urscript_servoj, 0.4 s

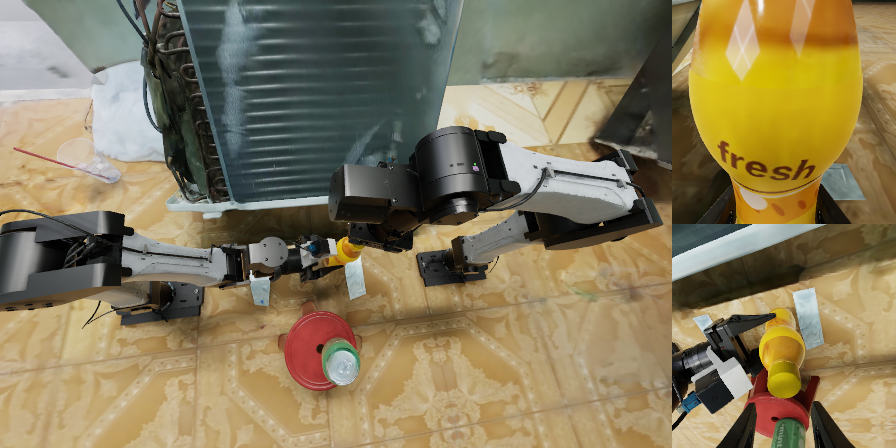R joints 84 92 104 -92 1 100, 33 -93 254, 3 17 -99, -28 -95 -17, 41. L joints -85 100 32 49 1 2, 36 -52 98, 7 -94 -33, -100 -6 -3, 52. Camera -82 7 696, 32 -11 -94, -12 -99 7
servoj([1.4666, 1.6127, 1.8161, -1.6058, 0.0127, 1.7449]) # right
rq_move(143) # right
servoj([-1.4814, 1.7447, 0.5600, 0.8507, 0.0127, 0.0275]) # left
rq_move(116) # left

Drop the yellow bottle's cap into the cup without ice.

servoj([1.4340, 1.5634, 1.6804, -1.4983, -0.0274, 1.7418]) # right
rq_move(141) # right
rq_move(225) # left
